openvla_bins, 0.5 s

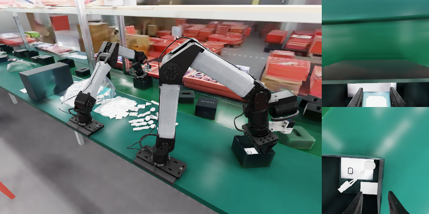R 355 150 627, 34 78 52, 15 51 -85, 39. L -127 -184 1333, 25 65 72, 79 30 -53, 41. Camera 545, -1 -86 -52

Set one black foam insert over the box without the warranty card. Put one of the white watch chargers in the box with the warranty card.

159 112 141 111 100 100 109 129 103 116 139 130 124 142
